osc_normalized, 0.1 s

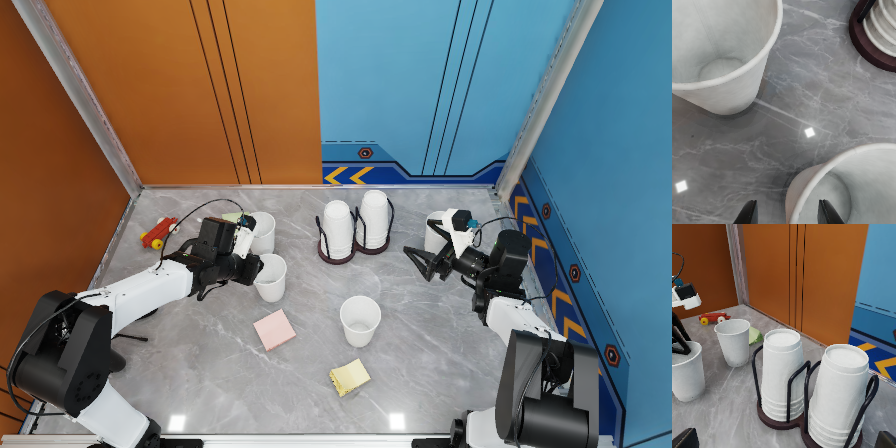R 375 -238 229, 63 77 -7, 77 -64 -2, 93. L 395 140 97, 55 -32 -77, -39 -92 10, 31. Camera -129 -60 878, 64 0 -77, 0 -100 0

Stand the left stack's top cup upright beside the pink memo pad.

[0.001, -0.002, 0.001, 0.000, 0.000, 0.000, -1.00, 0.001, 0.000, 0.003, 0.000, 0.000, 0.000, 0.31]
